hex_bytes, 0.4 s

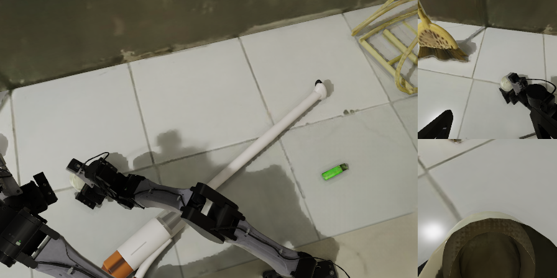R -370 1187 428, -72 60 34, 42 -1 91, 91. L -400 835 283, -35 67 65, 88 0 47, 92. Camera 1204, 0 90 43, 100 0 0

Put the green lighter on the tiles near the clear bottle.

8D48095897B17C8848010800800800800800800000
